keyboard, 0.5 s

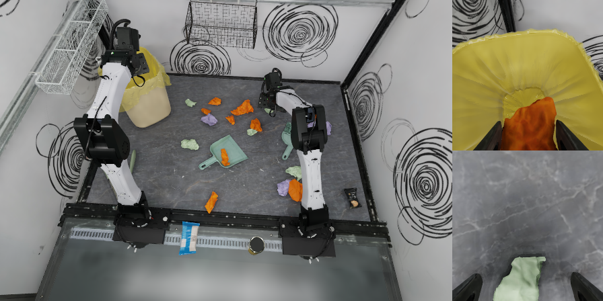R 228 922 753, 12 86 49, 97 -1 -23, 86. L -346 660 716, -30 70 65, 91 1 41, 49. Camera 945, 1 88 48, 100 -1 0

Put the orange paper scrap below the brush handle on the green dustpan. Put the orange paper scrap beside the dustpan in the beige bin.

L> a1 r1 x42
